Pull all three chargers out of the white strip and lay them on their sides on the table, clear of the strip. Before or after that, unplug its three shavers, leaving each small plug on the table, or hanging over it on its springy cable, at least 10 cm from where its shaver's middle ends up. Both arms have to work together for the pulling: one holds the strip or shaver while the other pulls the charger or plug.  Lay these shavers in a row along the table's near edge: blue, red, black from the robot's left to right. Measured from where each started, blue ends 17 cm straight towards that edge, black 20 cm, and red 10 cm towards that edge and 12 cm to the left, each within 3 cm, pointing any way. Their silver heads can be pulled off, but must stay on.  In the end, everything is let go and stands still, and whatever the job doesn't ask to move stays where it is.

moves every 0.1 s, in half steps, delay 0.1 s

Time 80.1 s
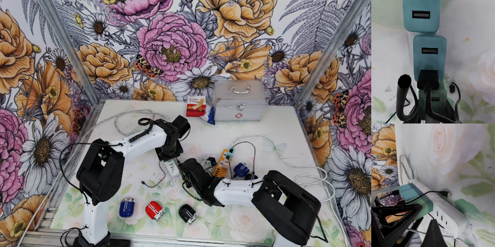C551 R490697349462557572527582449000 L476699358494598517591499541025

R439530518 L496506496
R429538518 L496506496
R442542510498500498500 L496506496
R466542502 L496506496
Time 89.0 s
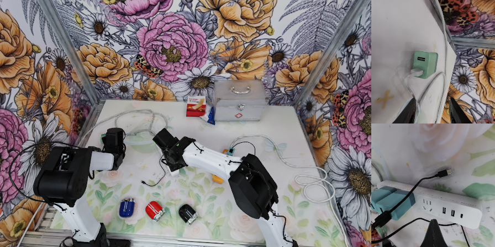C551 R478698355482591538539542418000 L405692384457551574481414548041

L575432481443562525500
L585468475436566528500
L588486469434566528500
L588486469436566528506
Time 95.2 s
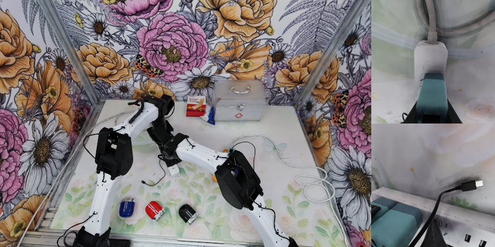C551 R474706363484591537540540418000 L466700380500600500585500553026

R676742303403498420500 L511358541541500485490
R676742303403498420500 L511338545547500483490
R676742303403498418500 L513318547551500481490
R676742303403498418500 L513304549555500479490
R676742303403498418500 L513290551559500478490
R622684362430498442500 L507296552557508507490
R569628422458498465500 L499308554552516535490
R526550472483500487500 L498368536536514538490
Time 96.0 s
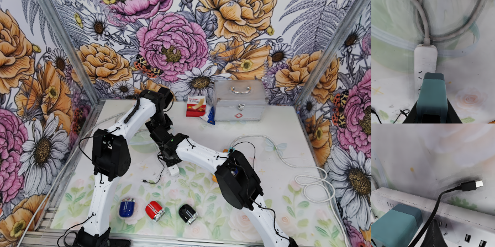C551 R474706363484591537540540418000 L467679390500597523585488552026

R485484519508500507500 L491460485504512536490
R513464477506500506500 L481522455482508529490
R542440431 L482514463485506519490
R540442435 L487484481496506508490
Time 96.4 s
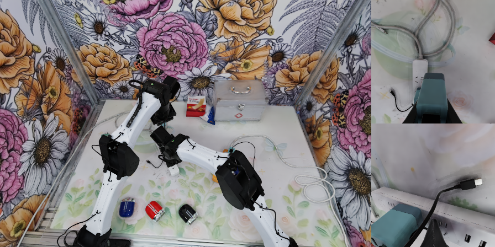C551 R478705360484592537540540418000 L467678389488597523587500549026

R516446467 L495472488502506504490
R486468497506502506500 L500470492504504502490
R490498495 L502472494
R492502494 L500472498506502498490
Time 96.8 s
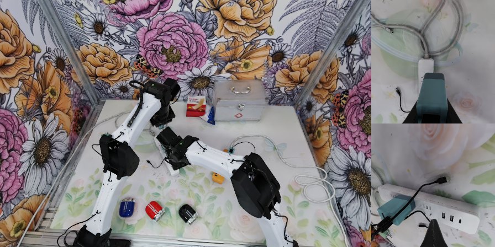C551 R481698356482591538539542418000 L465678388485596523588502547026

R494502496 L502476500506500498490
L502478500
L502484500
L502492500
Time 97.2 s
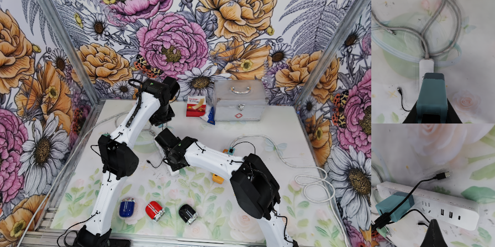C551 R480698355482591539539542418000 L465675388486596524588501547026

L502496500
hold
L504506500
L502508500
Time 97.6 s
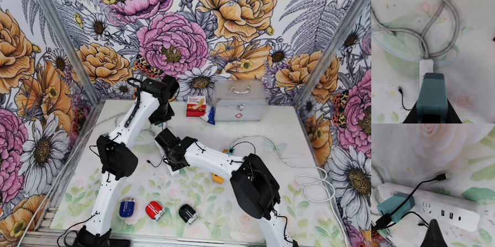C551 R480698355483590539538543418000 L465674388486596525588500547026

L502508500
L502506500
R500504500
hold
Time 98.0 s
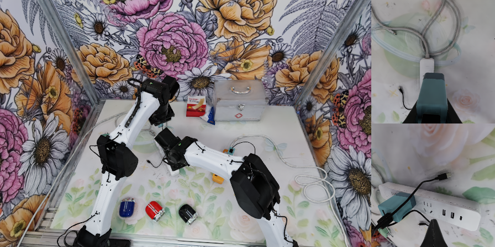C551 R480698356483590539538543418000 L465674388486596525588501547026

hold
L500504502
L500506502
L500506502
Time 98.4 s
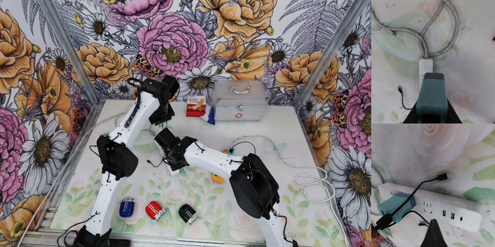C551 R480698356483590539539543418000 L465674388486596525588500547026

L500508500
L480506493504492496490
L459506488511484491490
R498500500506498504500 L425494479529468480490
R498500500514498507500 L405460494554456467490
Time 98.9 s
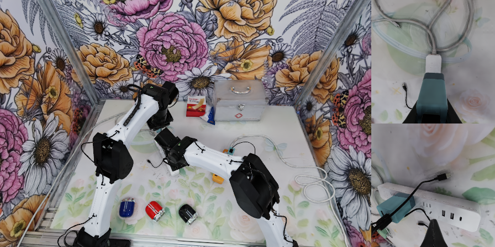C551 R480698356483590539538543418000 L460680380483597519586504551026

R498500500523498511500 L390446505570444460490
R496490500529498514500 L391446515576442457490
R485462509537498522500 L401470520574442459490
R477444519544498527500 L407492516570444460490
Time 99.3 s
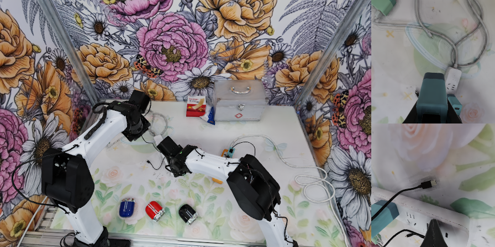C551 R481705353482588544539547421000 L438676374488590542565475572026

R477444521544498527500 L413510515568444460490
R481448521542500526500 L415516513568444460490
R483450519531500520500 L415518517570444460490
R485450517523500517500 L415514517574444461490
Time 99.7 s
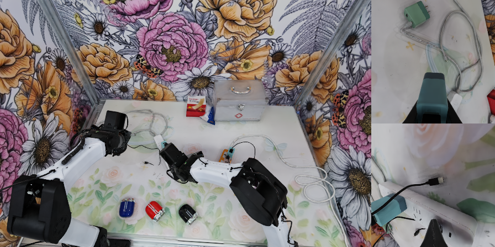C551 R480705354476580556536560429000 L421685368485580558535449579026

R487448515519500513500 L413512517576444461490
R491454511515500511500 L413508515576446463490
R494458506513498509500 L413506517576448465490
R496462502510498507500 L413506517576450467490
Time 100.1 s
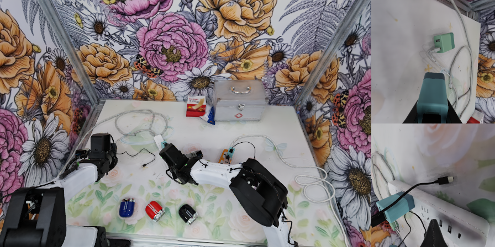C551 R479703355474576559533565431000 L406695364475567570501428569026

R496468502508498506500 L441522524563464476490
R496480502504500504500 L466538528549480485490
R500496500 L488522533540492494490
R502506498 L494502532536498498490
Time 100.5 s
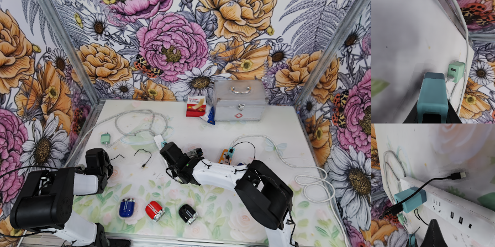C551 R478698356471573562532568434000 L398706364468557576483418554026

R502506498 L499492518524500499490
R502506498 L500490508516502499490
R502506498 L500490502510502499490
R502506498 L500492502508502500490
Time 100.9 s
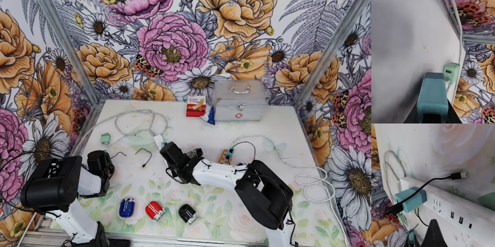C551 R478698356471573562532568434000 L397706366468551580482414548026

R502506498 L502494502506502500516
R502506498 L502496500506502500516
R502506498 L500498500504502500515
R502506498
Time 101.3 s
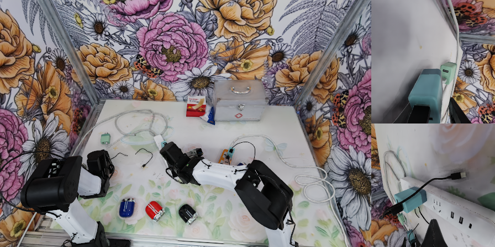C551 R478698356471573562532568434000 L398705366468549581482413545041

R502504498
R502504498
R502504500 L511498477
L517494455
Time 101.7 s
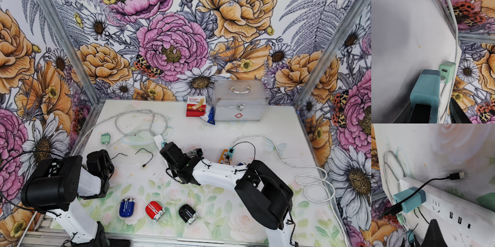C551 R478698356472573562532568434000 L398706366468548582482413545041

L537460444490512507500
L549422449485520513500
L562396472471534520500
L569410478452544527500
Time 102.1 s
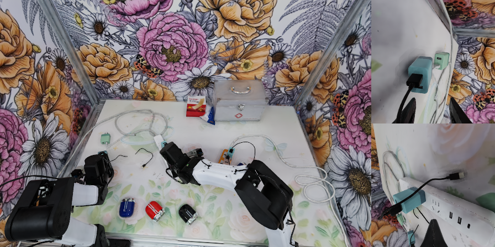C551 R478698356472573562532568434000 L404691360474544586489410543041

L579454485432550532500
L589492481420554535500
L597520476416556537500
L595522476420556537500
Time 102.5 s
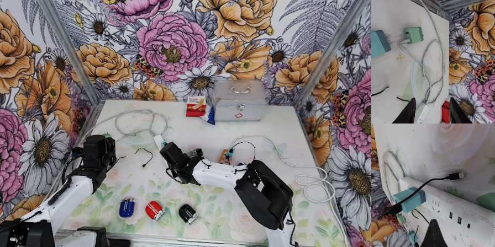C551 R478698356472573562532568434000 L418677365487560579516423561041

L593512480426556539506
L591500482432556538506
L591492482436558538506
L587488481438558538500
